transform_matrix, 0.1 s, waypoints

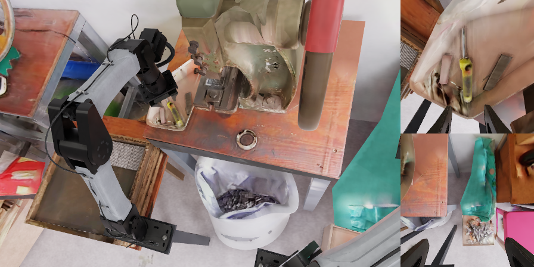R 276 -391 320, 46 -2 -89, -2 -100 1, 92. L 382 222 85, -3 1 -100, 63 -77 -3, 39. Camera 43 -188 870, 29 32 -90, 25 -93 -25
right matrix: 0.886 -0.017 0.464 0.276 -0.010 -1.000 -0.019 -0.391 0.464 0.012 -0.886 0.320; gripper: 0.092
left matrix: 0.774 0.632 -0.031 0.382 0.633 -0.774 0.011 0.222 -0.017 -0.028 -0.999 0.085; gripper: 0.039

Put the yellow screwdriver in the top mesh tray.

right matrix: 0.885 -0.017 0.465 0.276 -0.010 -1.000 -0.019 -0.391 0.465 0.012 -0.885 0.320
left matrix: 0.751 0.660 -0.018 0.386 0.660 -0.751 0.004 0.228 -0.011 -0.015 -1.000 0.076
